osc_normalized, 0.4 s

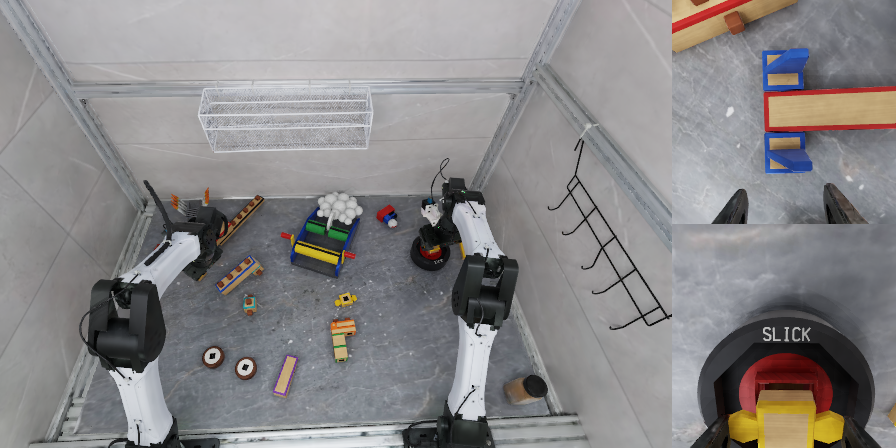R 499 -367 64, 17 4 -99, 24 -97 0, 63. L 443 314 71, 24 38 -89, 84 -54 0, 45. Camera -67 -30 912, 61 -4 -79, -5 -100 2

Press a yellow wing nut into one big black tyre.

[-0.062, 0.001, -0.128, 0.002, 0.101, -0.001, 0.52, 0.000, 0.000, 0.000, 0.000, 0.000, 0.000, -0.02]
